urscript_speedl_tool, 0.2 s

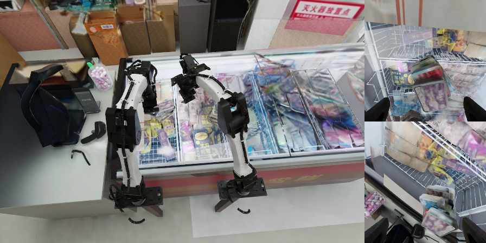R -34 839 636, -45 87 20, 50 43 -75, 94. L -158 831 555, 7 99 7, -17 -6 98, 94. Camera 956, -1 87 49, 100 2 0

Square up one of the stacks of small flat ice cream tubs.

speedl(in_tool([0.000, 0.000, 0.000, 0.00, 0.00, 0.00]), a=5) # right
rq_move(0) # right
speedl(in_tool([0.003, -0.001, 0.002, 0.02, 0.00, -0.01]), a=5) # left
rq_move(0) # left
